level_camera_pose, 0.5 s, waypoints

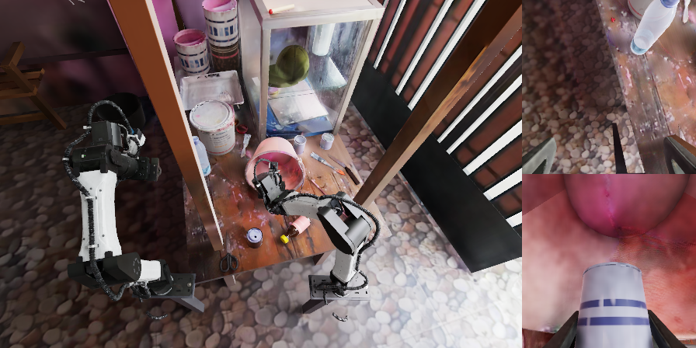R 56 899 554, 1 62 79, 100 3 -4, 54. L -359 669 456, 3 88 48, 100 -1 -4, 94. Camera 973, 1 83 56, 100 -2 0
R514725389501562579600503496054 L410667364503588548600499496094

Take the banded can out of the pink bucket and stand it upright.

R511719377499579561596518479013
